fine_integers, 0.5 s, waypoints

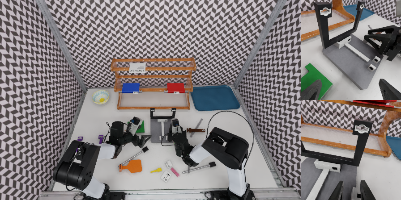R 368 -60 62, 97 8 -24, 11 -99 11, 28. L 321 113 77, 51 -76 -40, -76 -61 20, 93. Camera -104 64 875, 64 1 -77, -1 -100 -2
36791,-6030,6157,24455,2418,19335,2816,32068,11268,7687,20481,-8182,11908,9320

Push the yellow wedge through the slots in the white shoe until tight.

32805,-4525,8228,25617,7747,18866,2750,31855,11210,7456,20473,-8303,11857,9320
